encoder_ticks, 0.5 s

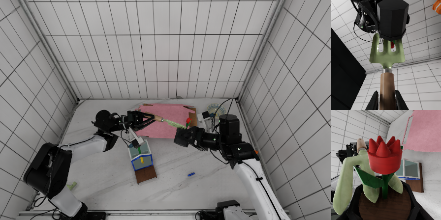R joints 9 57 55 -34 -51 39, 245 -135 300, 38 85 -36, 21 -46 -87, 64. L joints -25 97 54 62 60 93, 325 -1 323, 5 -98 19, 35 -16 -92, 23. Camera -130 -64 898, 66 1 -75, 0 -100 -1
2148,2692,2677,1664,1463,2487,64,1769,3147,2664,2750,2729,3106,23

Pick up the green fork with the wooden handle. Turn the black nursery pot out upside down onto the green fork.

2144,2692,2676,1664,1463,2488,24,1717,3129,2659,2714,2668,3149,0
